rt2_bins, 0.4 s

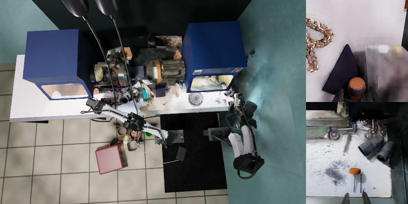R 232 -254 94, 65 0 -76, 1 -100 1, 13. L 293 674 36, 35 2 -94, 94 -8 34, 28. Camera 74 336 1190, 18 -1 -98, -6 -100 0

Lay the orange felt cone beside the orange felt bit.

0 128 128 121 128 127 128 220 129 128 128 128 128 128 176
